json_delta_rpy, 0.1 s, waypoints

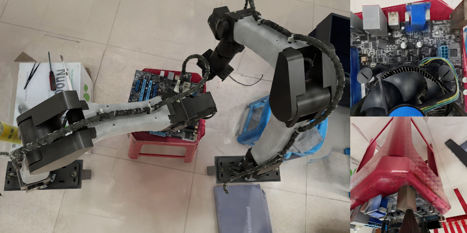R 289 -180 503, -25 22 -94, -70 -71 2, 0. L 201 -83 493, 41 -10 -91, -26 -97 -1, 93. Camera -6 -1 1219, 23 -10 -97, -3 -99 10

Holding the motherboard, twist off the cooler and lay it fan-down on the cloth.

{"right": {"position": {"x": 1.3, "y": 0.2, "z": -15.9}, "rotation": {"roll": -0.7, "pitch": -1.0, "yaw": 0.6}}, "left": {"position": {"x": -0.8, "y": -1.0, "z": -1.9}, "rotation": {"roll": 0.0, "pitch": 0.4, "yaw": 0.1}, "grip": 1.00}}
